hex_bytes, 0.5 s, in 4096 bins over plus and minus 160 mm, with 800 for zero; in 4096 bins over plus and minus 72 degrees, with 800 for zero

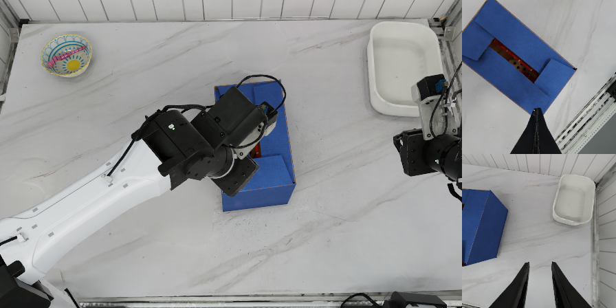R 309 629 305, -11 78 62, 98 0 18, 35. L 11 661 266, 31 92 25, 69 -3 -73, 0. Camera 846, 0 91 40, 100 0 0

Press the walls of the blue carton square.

8008008008008008009E37D78659897FC7ED808FFF
